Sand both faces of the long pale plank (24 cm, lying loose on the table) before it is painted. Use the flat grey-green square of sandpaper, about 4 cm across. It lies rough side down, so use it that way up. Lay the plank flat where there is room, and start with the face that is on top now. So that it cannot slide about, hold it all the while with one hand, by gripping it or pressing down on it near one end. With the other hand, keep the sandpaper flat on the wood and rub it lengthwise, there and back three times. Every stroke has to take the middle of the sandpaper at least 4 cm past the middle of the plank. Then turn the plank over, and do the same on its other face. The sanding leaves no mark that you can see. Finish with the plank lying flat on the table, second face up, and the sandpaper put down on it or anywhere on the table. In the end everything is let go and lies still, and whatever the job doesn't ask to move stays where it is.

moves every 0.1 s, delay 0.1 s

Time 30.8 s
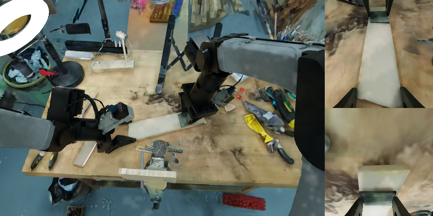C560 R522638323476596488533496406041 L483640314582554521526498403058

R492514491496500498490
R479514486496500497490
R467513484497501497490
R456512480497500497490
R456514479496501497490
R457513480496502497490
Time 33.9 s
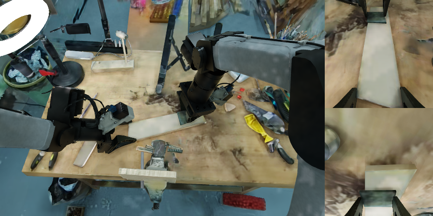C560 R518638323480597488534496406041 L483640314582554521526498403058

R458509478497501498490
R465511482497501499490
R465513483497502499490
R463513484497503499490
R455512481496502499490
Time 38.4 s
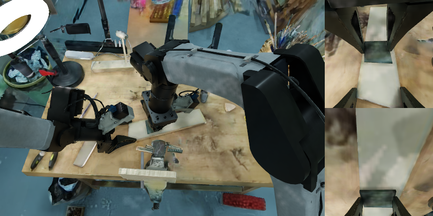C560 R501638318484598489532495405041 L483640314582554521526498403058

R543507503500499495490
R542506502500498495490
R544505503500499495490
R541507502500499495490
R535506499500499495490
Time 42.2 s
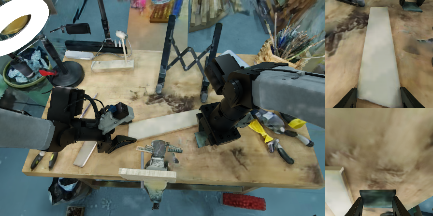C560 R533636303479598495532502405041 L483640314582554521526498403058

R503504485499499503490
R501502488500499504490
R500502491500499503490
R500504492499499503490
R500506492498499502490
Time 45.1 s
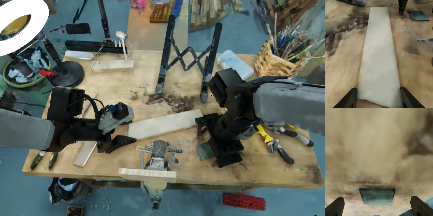C560 R534640299478597490533498406091 L483640314582554521526498403058

hold
R502487502502500501500 L500488501496498498490
R505474504504500503500 L500477503492497496490
R504463512511498507500 L502464505487495493490
R500456521519496512500 L504453511486493489490
R497459523522494514500 L506449515486492486490
R497465520522493515500 L508447518486491484490
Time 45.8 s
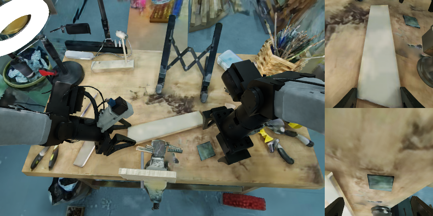C560 R537629302469595503533513407091 L483637310582556512531474409058

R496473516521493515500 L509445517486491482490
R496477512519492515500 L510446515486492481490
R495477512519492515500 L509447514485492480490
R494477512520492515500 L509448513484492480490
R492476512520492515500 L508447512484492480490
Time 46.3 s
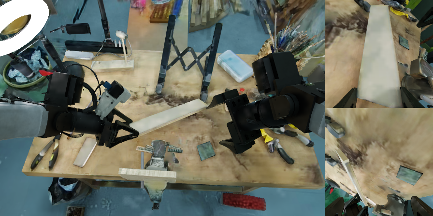C560 R537621311451583527532546417091 L486629312588547509537446424047

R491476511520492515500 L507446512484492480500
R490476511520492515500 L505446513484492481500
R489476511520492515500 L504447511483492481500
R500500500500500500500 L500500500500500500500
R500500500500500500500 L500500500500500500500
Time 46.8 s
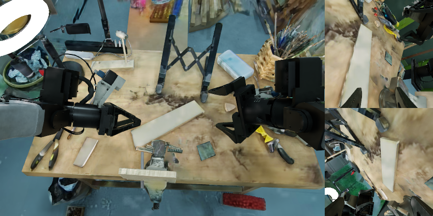C560 R535615316437566541528569433091 L488622313593536510535425444046

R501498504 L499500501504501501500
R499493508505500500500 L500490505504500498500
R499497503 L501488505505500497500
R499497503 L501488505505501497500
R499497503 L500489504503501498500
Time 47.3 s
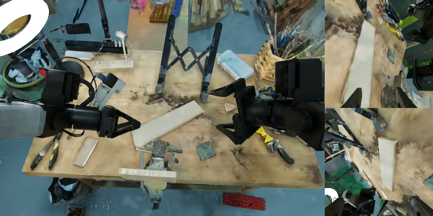C560 R536615316438567542528568432091 L487625313592539510537426444046

R499497503 L500489504503501498500
R499497503 L501488505504501497500
R499497502 L501487506505501497500
R499497502 L501487506505501497500
R501496502504499502500 L506486511508501500532
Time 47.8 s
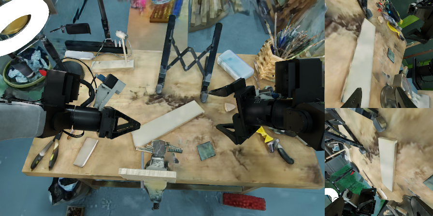C560 R535615316438567542528568432091 L487625312591539509538425445046

R502495502507498504500 L511486516510502502532
R505494498511495507500 L520484524515503506515
R506495493513493510500 L526482532519503509500
R506491491516491512500 L530484533521503512500
R503489490517489513500 L531487533521503513500
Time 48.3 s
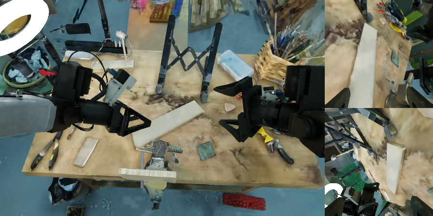C560 R539613319433554551523580445091 L495625317587547511543436436077

R502489488517488514500 L532491532521502513500
R501489488517488514500 L533492532522502513500
R500492487514488513500 L534493530522502513500
R499496486510488512500 L534493530522502513500
R498498486507490510500 L532493528522502514500
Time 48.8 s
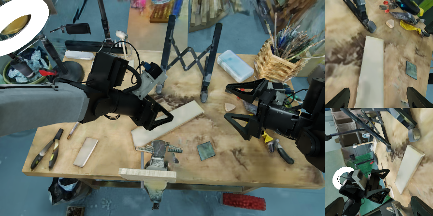C560 R543609318421529555514595471091 L509629325576562517550461422077

R498498488505492508500 L528492526521502513500
R497499489502494506500 L520489523518501509500
R497501491500495505500 L517487522517501507500
R497502493498497503500 L517487520516501507500
R498503494497498503500 L519486519516502506500
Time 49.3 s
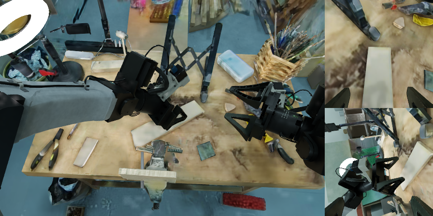C560 R542608317417522552511597477091 L516632328567570525552480417077

R499502495498498502500 L515485516513502504500
R499503494497498502500 L512484515512501503500
R499503495498499502500 L513483515511501503500
R499502496 L515483514511502502500
R499502496 L515483514511502502500
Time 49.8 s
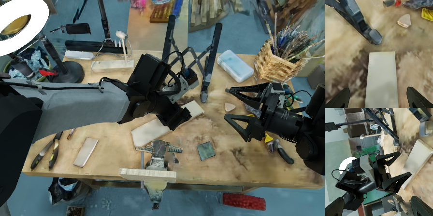C560 R542608317417522552511597477091 L519634330561573531552493415077

R499503495497499502500 L514483514511502502500
R499503495497499502500 L515482514511502502500
R499502496 L513481513509502500500
R499502497 L511480512508502499500
R499502497 L509480511506502497500
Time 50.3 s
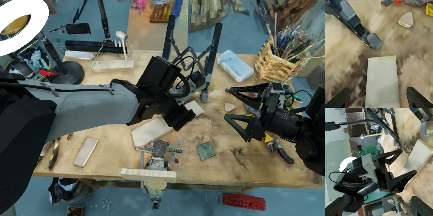C560 R542608316417522551511597476091 L521635331557575534551500414077

R499502497 L509480511506501497500
R499502496 L510480510505501497500
R499502497 L510479510505501496500
R500502497 L510479510505502496500
R500502497 L510479509505502496500
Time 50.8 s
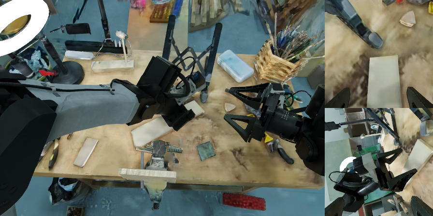C560 R542608316417522551510597476091 L521635331557575535551501414077

R500502497 L510479509505502496500
R500502497 L510479509505502496500
R500502497 L510479509505502496500
R499501498 L510479509505502496500
R499501498 L509482508504501496500
R500501498 L506487504503501497500
R500501498 L504491502
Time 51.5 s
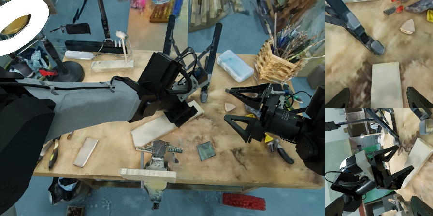C560 R542608316417522551510596475091 L522632333558573536551503414077

R499501498 L504491501
L504491501
L504491501
L503492501
L503491502
L503492501
L503492501
L503492501
L503492501
L503492501
L504495500501501498500
L504497500500501499500
L504499499
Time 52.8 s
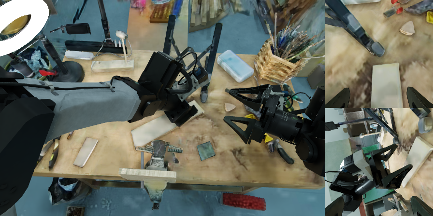C560 R542609316416522550509596474091 L523632333559572537550503414077

L504502498
L503507497498500500500
L502508497
L502511497497500501500
L502513497496500501500
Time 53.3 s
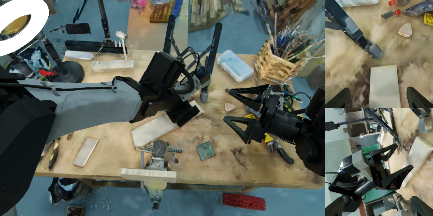C560 R542609316416522550509596474091 L524632333559572536550503413077

L502512497496500501500
L502512496496499501500
L502512495496499501500
L502511496496499501500
L500513497496499501500
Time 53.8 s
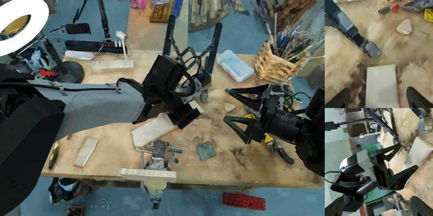C560 R542609316416522550509596474091 L525635332558574535549502413077

L499513498496498501500
L499512498496498501500
L498512498496498501500
L498513498496498501500
L498511498496498501500
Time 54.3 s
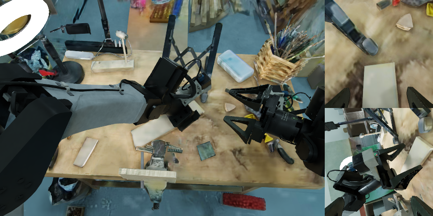C560 R542609316416522550509596474091 L524637331557575533549502413077

L498513497496498501500
L498513497496498501500
L498512497496499501500
L498514497496499501500
L498514497496499501500
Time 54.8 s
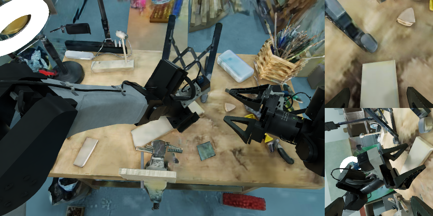C560 R542609316416522550509596475091 L524640331556576532549501413077

L498512497496499501500
L498512497496499501500
L498513497496499501500
L498513497496499501500
L497516496495499502500
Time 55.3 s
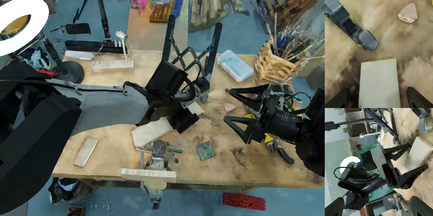C560 R542609316416522550510596475091 L524641331556576532549500413077

L496519495495498502500
L496519495495499502500
L495522494494499503500
L500500500500500500500
L500500500
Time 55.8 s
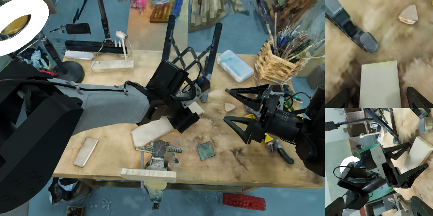C560 R542609316416522550509596475091 L525641331556576532549500413077

hold
hold
L499501499499500500462
L499501499499500500462
L499501499499500500482
L499501499500500500490
